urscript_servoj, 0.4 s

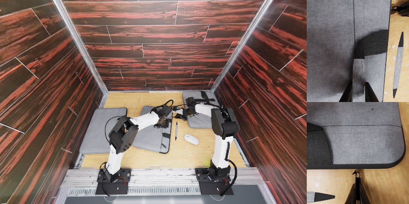R joints 9 122 78 -31 -33 -65, 413 -145 16, 12 58 -81, 98 -21 0, 8. L joints -45 119 86 -38 5 -33, 317 -25 44, 16 -28 -95, -23 -94 24, 18. Camera -46 59 801, 63 0 -78, -1 -100 -1
servoj([0.1637, 2.1379, 1.3695, -0.5435, -0.5830, -1.1295]) # right
rq_move(233) # right
servoj([-0.7821, 2.0687, 1.4931, -0.6662, 0.0821, -0.5813]) # left
rq_move(208) # left

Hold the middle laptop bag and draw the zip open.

servoj([0.1478, 2.1781, 1.4750, -0.6604, -0.5415, -1.1780]) # right
rq_move(255) # right
servoj([-0.7818, 2.0793, 1.4841, -0.7022, 0.0820, -0.5627]) # left
rq_move(255) # left
